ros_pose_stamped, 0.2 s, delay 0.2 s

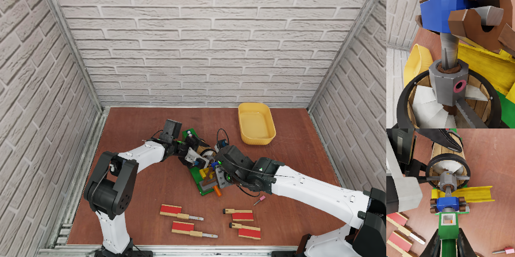R 256 -33 184, 52 27 -81, 36 -93 -7, 22. L 369 25 128, 18 -82 -55, -56 37 -74, 71. Camera -131 70 901, 63 0 -77, 0 -100 0
right_pose: {position: {x: 0.2562, y: -0.0335, z: 0.1837}, orientation: {x: -0.937, y: -0.165, z: -0.295, w: 0.091}}
right_gripper: {position: 0.0218}
left_pose: {position: {x: 0.3692, y: 0.0251, z: 0.1278}, orientation: {x: 0.304, y: -0.826, z: 0.471, w: 0.065}}
left_gripper: {position: 0.0711}

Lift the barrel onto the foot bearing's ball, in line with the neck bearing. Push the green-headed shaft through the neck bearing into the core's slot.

right_pose: {position: {x: 0.2573, y: -0.0336, z: 0.1836}, orientation: {x: -0.937, y: -0.165, z: -0.294, w: 0.091}}
right_gripper: {position: 0.0387}
left_pose: {position: {x: 0.3693, y: 0.0254, z: 0.1279}, orientation: {x: 0.304, y: -0.826, z: 0.471, w: 0.065}}
left_gripper: {position: 0.0294}
